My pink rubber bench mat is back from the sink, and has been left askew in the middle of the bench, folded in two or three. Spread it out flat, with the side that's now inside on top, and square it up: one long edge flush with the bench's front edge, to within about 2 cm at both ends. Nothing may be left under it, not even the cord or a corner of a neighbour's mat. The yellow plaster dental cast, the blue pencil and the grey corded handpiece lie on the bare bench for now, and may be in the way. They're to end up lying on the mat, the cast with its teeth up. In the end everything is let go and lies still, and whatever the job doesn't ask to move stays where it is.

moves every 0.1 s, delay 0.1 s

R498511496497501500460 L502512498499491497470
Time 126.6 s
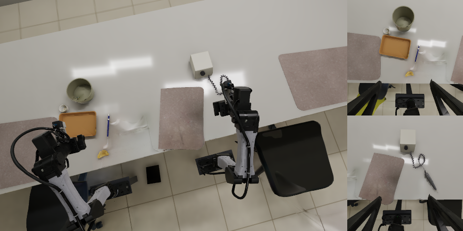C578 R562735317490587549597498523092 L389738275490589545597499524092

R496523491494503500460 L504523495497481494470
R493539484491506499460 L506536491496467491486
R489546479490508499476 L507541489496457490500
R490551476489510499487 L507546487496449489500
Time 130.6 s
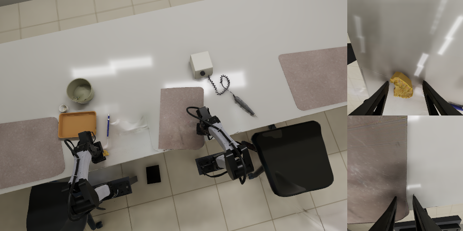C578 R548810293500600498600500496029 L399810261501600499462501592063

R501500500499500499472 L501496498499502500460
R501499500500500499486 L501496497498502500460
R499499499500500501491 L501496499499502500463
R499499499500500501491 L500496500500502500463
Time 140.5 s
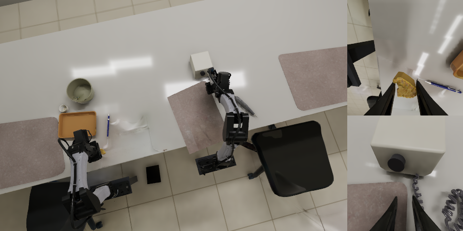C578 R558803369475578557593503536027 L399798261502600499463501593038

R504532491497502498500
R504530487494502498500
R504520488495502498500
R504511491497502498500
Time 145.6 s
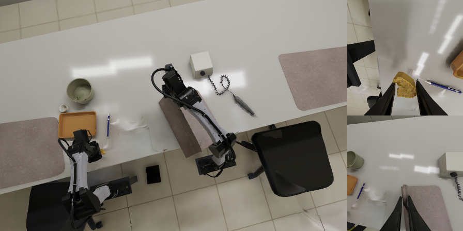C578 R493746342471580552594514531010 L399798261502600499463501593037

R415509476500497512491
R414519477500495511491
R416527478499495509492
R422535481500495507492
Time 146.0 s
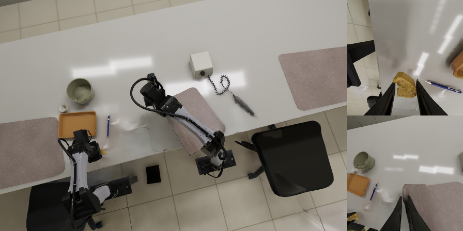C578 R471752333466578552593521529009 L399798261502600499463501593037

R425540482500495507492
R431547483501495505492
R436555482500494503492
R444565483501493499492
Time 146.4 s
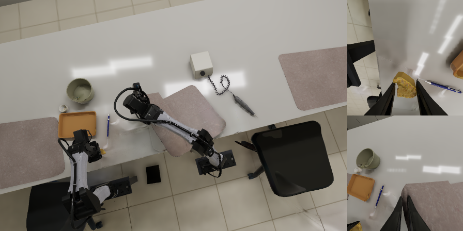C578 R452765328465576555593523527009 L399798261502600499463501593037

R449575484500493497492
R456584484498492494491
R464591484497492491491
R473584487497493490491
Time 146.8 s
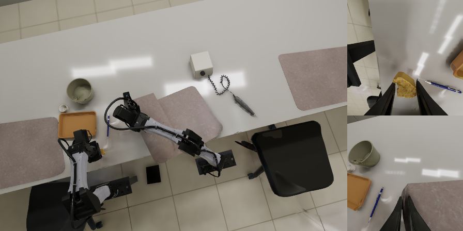C578 R439783324467574559594518530010 L399798261502600499463501593037

R482573493498494490491
R487554498500495492491
R488539500501495495491
R487522500501495498491
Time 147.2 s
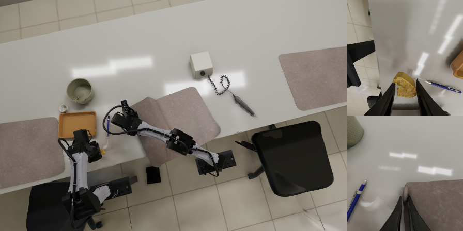C578 R436805321475578558595507531010 L399798261502600499463501593037

R488516500499495500491
R488513501498495500491
R488512500498495501491
R488512500498495501491
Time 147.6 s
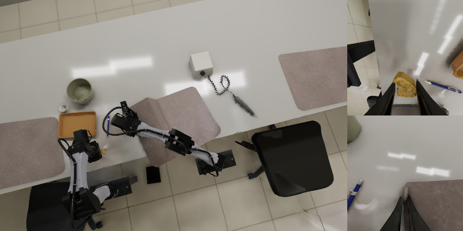C578 R436807321477577559595505532010 L399798261502600499463501593037

R488512500498495501491
R489510500498496501491
R492507499498496501491
R493506499498496501491
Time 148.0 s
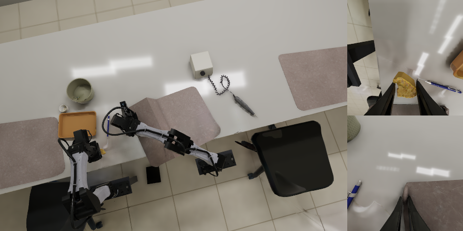C578 R435808321477577559595505531010 L399798261502600499463501593037

R494506499498496500491
R495505499498496500491
R496505499498496500491
R497505499499496499491
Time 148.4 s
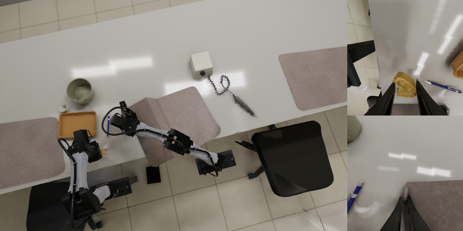C578 R434808321476577559595506532010 L399798261502600499463501593037

R498505499499497499491
R498505499499497499508
R498505499499497499500
R498505499499497499500
R499506499499497499500
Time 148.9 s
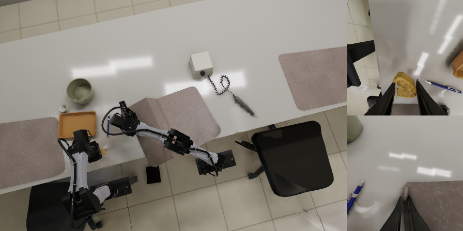C578 R434808321475577559594506533010 L399798261502600499463501593037

R499505499
R492506495498498500500
R486505492
R479505488498499501500
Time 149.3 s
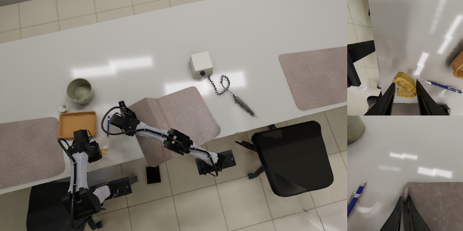C578 R432808322474577558594507534010 L399798261502600499463501593037

R477505484498500502500
R477505482498500503500
R500500500500500500500
R500500500500500500500
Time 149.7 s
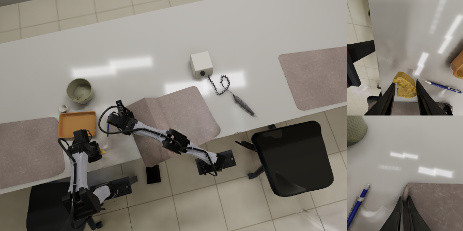C578 R428808322473577557594507534010 L399798261502600499463501593037

R505500494
R505499495
R505499495
R500495490498500499500
R495492486497500500500
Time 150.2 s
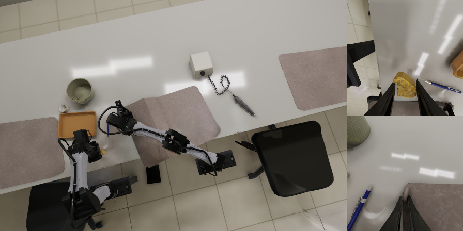C578 R427809322472577558593508535010 L399798261502600499463501593037

R486490481497500502500
R480492479497501503500
R482492480498501504500
R486491482499501505500
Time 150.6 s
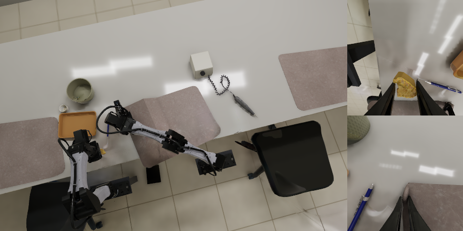C578 R426809321473580554593508535010 L399798261502600499463501593037

R491491485500501504500
R492491486500501503500
R493491486500501503500
R492490486500501503500
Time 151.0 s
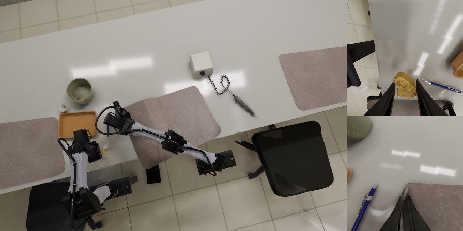C578 R425809320472580554593509535010 L399798261502600499463501593037

R494491489
R496492494
R500495500
R503496506501503501500
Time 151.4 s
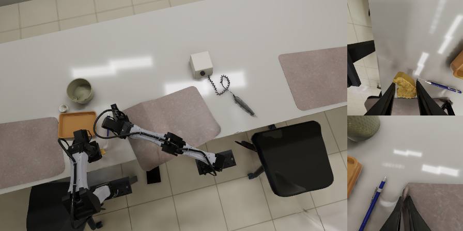C578 R422808315470580552592511536010 L399798261502600499463501593037

R504496508502503500500
R504496507
R503496507
R503496506
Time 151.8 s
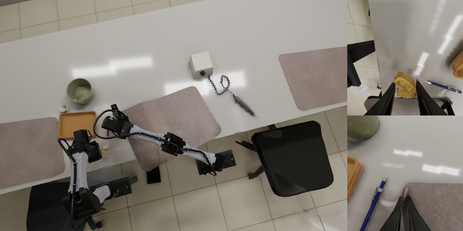C578 R422808315470580552593512535010 L399798261502600499463501593037

R502496505
R502498503
R501498503
R501499502
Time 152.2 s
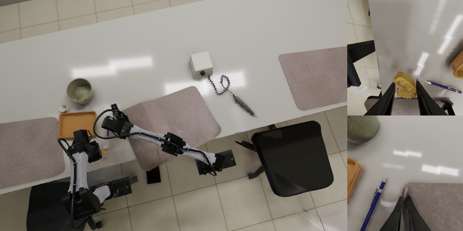C578 R422807315470579553593512535010 L399798261502600499463501593037

hold
hold
hold
R500500500500499500490
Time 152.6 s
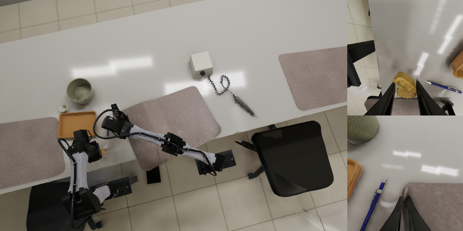C578 R422807316471579554593511534010 L399798261502600499463501593037

hold
hold
hold
hold
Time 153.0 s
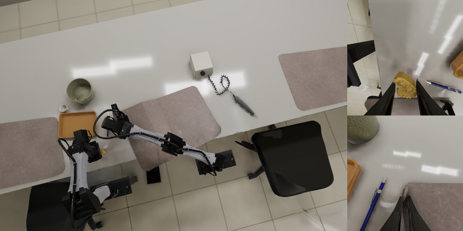C578 R422807316471579554593511534010 L399798261502600499463501593037

R505499509500502500491
R510497518501504500491
R515497528502506500491
R519497536503507500491
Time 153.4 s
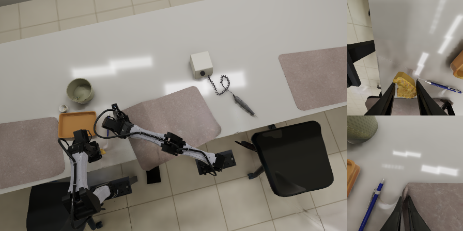C578 R423808317471579554594511533010 L399798261502600499463501593037

R521493540504508500491
R524492544505509499491
R526492545505509498491
R525493544505509498491
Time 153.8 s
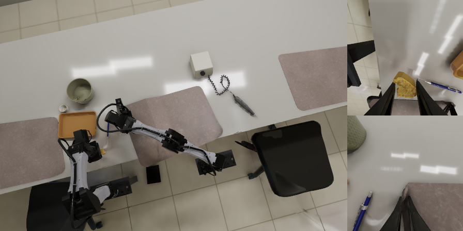C578 R426809324473578557595512528010 L399798261502600499463501593037

R522494540505508498491
R520494537505507499491
R518495536505506499491
R518497536505506499491
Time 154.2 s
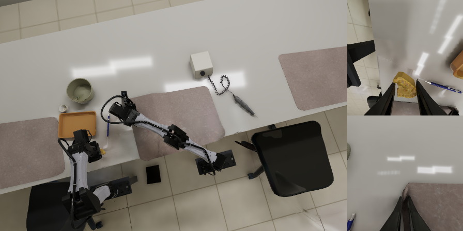C578 R434808337480576561598511518010 L399798261502600499463501593037

R513498527504504498491
R507498518503502498491
R502501508
R498503502
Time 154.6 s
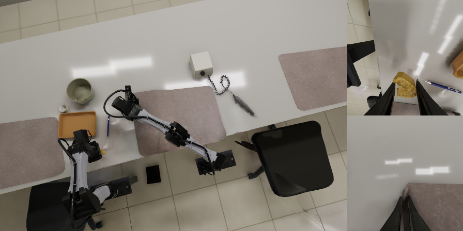C578 R438806345484574565599511513010 L399798261502600499463501593037

R498503501
R498503502
R498502501
R498501501
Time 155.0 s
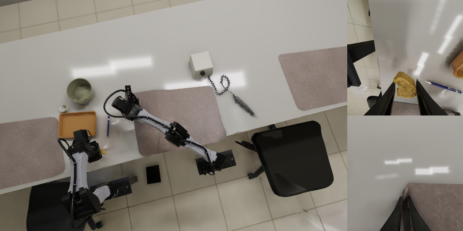C578 R438807345484574565599510513010 L399798261502600499463501593037

R498501501
hold
hold
hold
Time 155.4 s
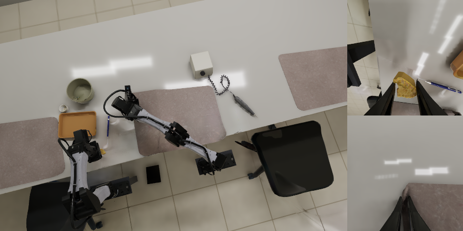C578 R438807345484574565599509513010 L399798261502600499463501593037

hold
hold
hold
R495501497500497500491
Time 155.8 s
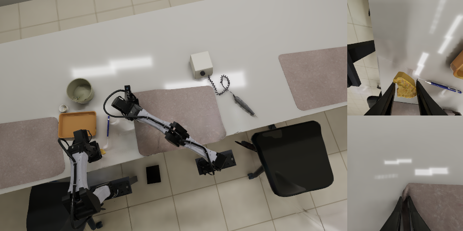C578 R438807346484574565599509514010 L399798261502600499463501593037

R491501495500495500491
R487501493500493500491
R484502491500492501491
R487501492499494501491
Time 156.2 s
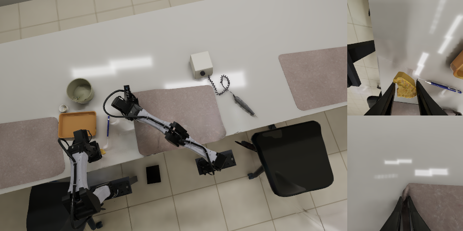C578 R437807346483574566598508516010 L399798261502600499463501593037

R490502492498495501491
R492503492498496500491
R493503491498496500491
R493503491498497501491
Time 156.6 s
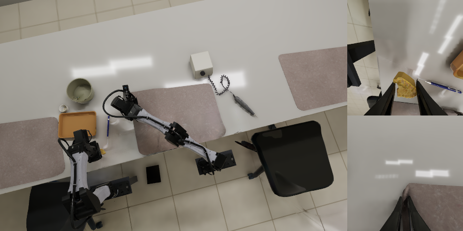C578 R436806346481573566598508519010 L399798261502600499463501593037

R494503491498497501491
R494503491498497501491
R496503492498498500491
R497500492
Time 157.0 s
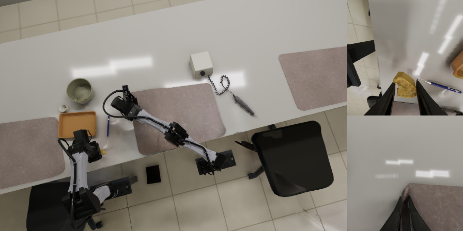C578 R435807346481573566598508520010 L399798261502600499463501593037

R497499493
R498499494
R500499497
R501498499
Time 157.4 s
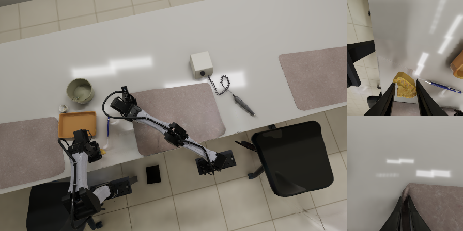C578 R434808344479574564597509522010 L399798261502600499463501593037

R501498500
R502497500
R502496502
R502496503
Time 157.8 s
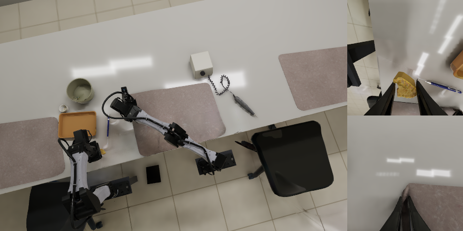C578 R433808343479574563597508523010 L399798261502600499463501593037

R502496503
R502496503
R502496503
R502496503
R502496503
R502496503
R502496503
R502497503
R501497502500501501540 L500500500500500500504
R501497502500501501540
R500497502500500501533
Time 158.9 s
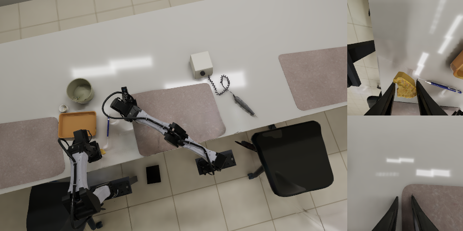C578 R434808343480574564597508522036 L399798261502600499463501593038

R499497502500500501508
R499497501
R498496501
R497497501
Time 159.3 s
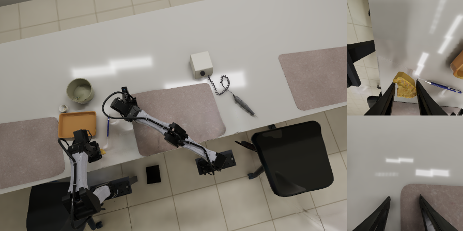C578 R434808343480575564597507522056 L399798261502600499463501593038

R498497501
R502488498499499501500
R506481496497497499500
R527469491494495497500 L509500504500503500500
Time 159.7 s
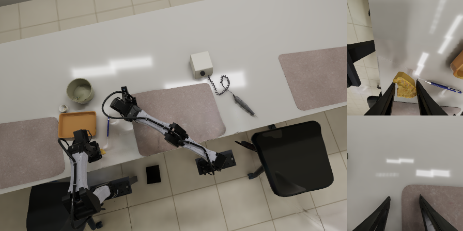C578 R434807344480574564597508522056 L399798261502600499463501593038

R546463488493492495500 L518500507500505500500
R568473491492491494500 L534500512500509500500
R578486496491490493500 L545500517500511500500
R585507495489488491500 L551499520500511500500
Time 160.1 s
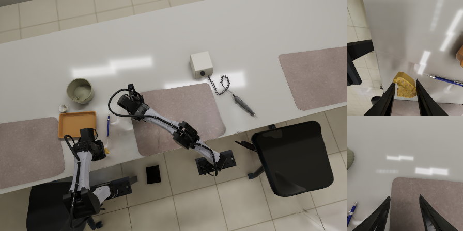C578 R446793340479578559597508525056 L405798263502600499469502595038

R584520492488487489500 L552497524502511500500
R582523489487485489500 L553495528503510500500
R579517489488485491500 L554494528503510500500
R578513490489484493500 L555495528503510500500
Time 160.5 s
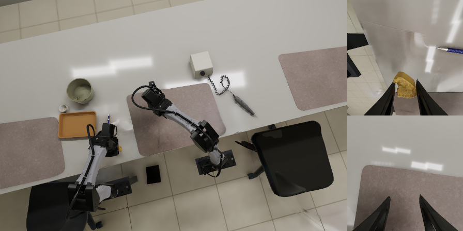C578 R480792340482586549595503530056 L425799268501600495489505599038

R578511490489484493500 L556495528504511499500
R578512489489484493500 L556495528504511499500
R578514487488483492500 L557495527503512499500
R579516485487482492500 L558495527503512499500
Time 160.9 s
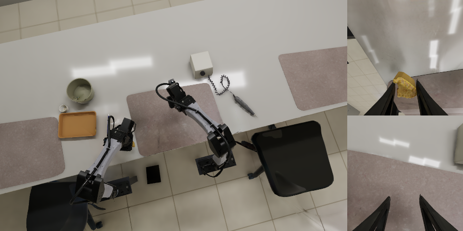C578 R505790340484590541594501535056 L441799274500600496503504600038

R578516486488482493500 L558496526502513499500
R577515486488482494500 L553504522501514499500
R575514486488481495500 L550513521502516499500
R575513487488481495500 L533519514501513499500
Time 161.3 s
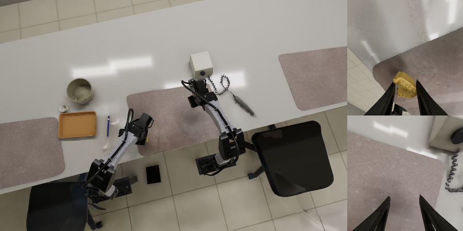C578 R539791338489595529590497543056 L461800282499600497520503598038

R574513488489480495500 L520521509501511499500
R573510491490480496500 L510517508502507498500
R573508496491480497500 L507515505502505499500
R574511499490480497500 L504511500500504500500
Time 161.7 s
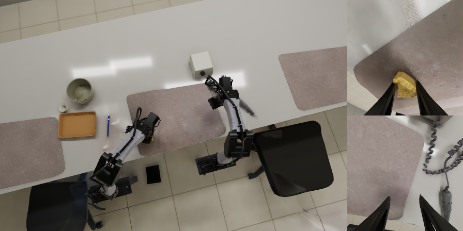C578 R568791334494598517586497551056 L467807285500600498528502596038

R575516497488481497500 L502509497499503501500
R576517497488481497500 L502506498
R578516497489481496500 L502505498
R568516497490482496500 L502505498
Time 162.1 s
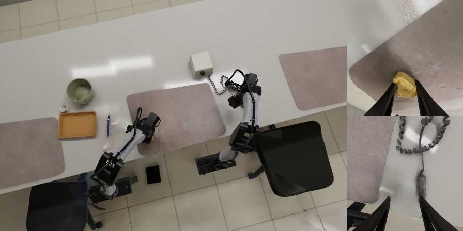C578 R595790333498600508581497559056 L467808286500600498529502596038

R558517496490484497500 L502505498
R532517497491487499500 L502504498
R513518498493490501500 L501503498
R501518497494493503500
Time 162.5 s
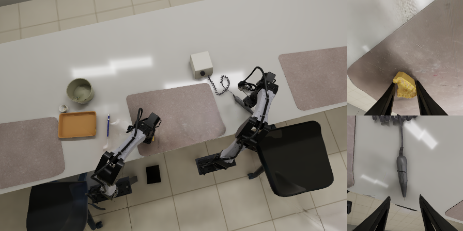C578 R614790333503600503575496566056 L468809285500600498531502595038

R498518498495495504500
R497518498495496504500
R497518498495497504500
R497515498496497504500
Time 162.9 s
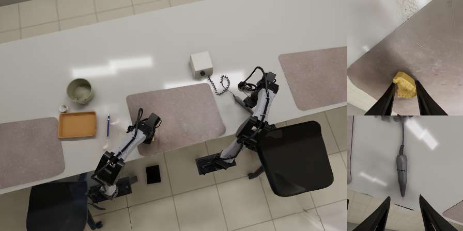C578 R615791332503600501572497569056 L468809285499600498531502595038

R497509499498498503500
R497503500
R498501500
R498501500
